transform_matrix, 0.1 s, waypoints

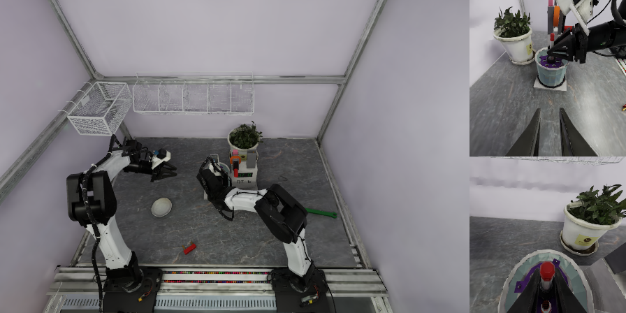R 418 17 145, 94 5 -33, 6 -100 2, 24. L 393 203 161, 15 -87 -47, -99 -17 0, 25. Camera -132 -64 886, 64 0 -77, 0 -100 0
right matrix: 0.326 0.060 0.943 0.418 0.035 -0.998 0.051 0.017 0.945 0.017 -0.328 0.145; gripper: 0.024
left matrix: 0.077 -0.985 0.151 0.393 -0.464 -0.170 -0.870 0.203 0.883 -0.003 -0.470 0.161; gripper: 0.025

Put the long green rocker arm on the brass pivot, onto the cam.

right matrix: 0.322 0.068 0.944 0.418 0.024 -0.998 0.064 0.017 0.946 0.002 -0.323 0.152
left matrix: 0.085 -0.984 0.159 0.393 -0.469 -0.181 -0.865 0.203 0.879 -0.001 -0.476 0.161
